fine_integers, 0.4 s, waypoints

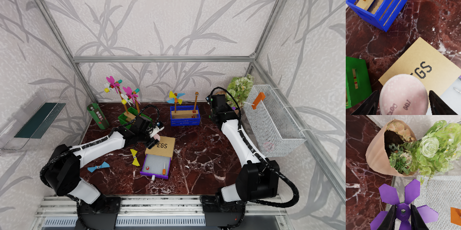R 399 -349 274, 67 -50 -55, 16 -63 76, 21. L 321 48 138, 45 -40 -80, -80 -57 -17, 67. Camera -134 -61 878, 65 0 -76, -1 -100 0
39881,-34929,27354,21875,5730,7517,2057,32090,4755,13798,25037,-13770,9309,6671

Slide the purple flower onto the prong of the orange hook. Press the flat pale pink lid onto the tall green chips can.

39542,-37716,36136,18650,7546,5432,0,32100,16967,14506,28697,-10355,9595,2642
